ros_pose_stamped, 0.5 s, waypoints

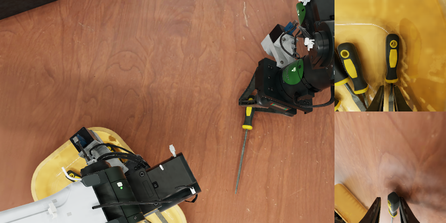R 398 -99 21, -15 49 -86, 2 -87 -50, 28. L 230 81 18, 30 9 -95, 75 -64 17, 14. Camera 144 0 756, 28 5 -96, 18 -98 0
right_pose: {position: {x: 0.3981, y: -0.0993, z: 0.0206}, orientation: {x: -0.963, y: -0.029, z: 0.070, w: 0.257}}
right_gripper: {position: 0.0281}
left_pose: {position: {x: 0.2301, y: 0.0809, z: 0.0176}, orientation: {x: 0.892, y: 0.423, z: 0.157, w: 0.021}}
left_gripper: {position: 0.0145}

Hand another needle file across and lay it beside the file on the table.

right_pose: {position: {x: 0.4007, y: -0.1178, z: 0.0470}, orientation: {x: -0.967, y: -0.029, z: 0.075, w: 0.241}}
right_gripper: {position: 0.0198}
left_pose: {position: {x: 0.2284, y: 0.0846, z: 0.0057}, orientation: {x: 0.894, y: 0.420, z: 0.154, w: 0.006}}
left_gripper: {position: 0.0152}
